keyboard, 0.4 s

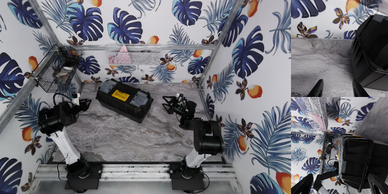R 128 695 518, -78 3 62, 9 99 7, 92. L -465 813 614, 44 19 88, 88 -27 -38, 50. Camera 894, 0 78 63, 100 0 0

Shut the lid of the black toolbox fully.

esc
